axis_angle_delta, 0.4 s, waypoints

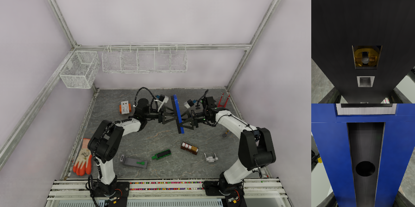R 304 -83 197, -6 97 -23, 87 -6 -49, 72. L 326 -49 232, -7 -100 0, -87 6 50, 68. Camera -118 54 881, 63 0 -78, -1 -100 -1

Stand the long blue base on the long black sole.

right position: 0.0 -0.1 0.0; rotation: 0.34 0.16 -0.93 0.4; gripper: 3.2
left position: 0.0 0.0 -0.1; rotation: 0.93 -0.26 0.25 0.5; gripper: 2.8
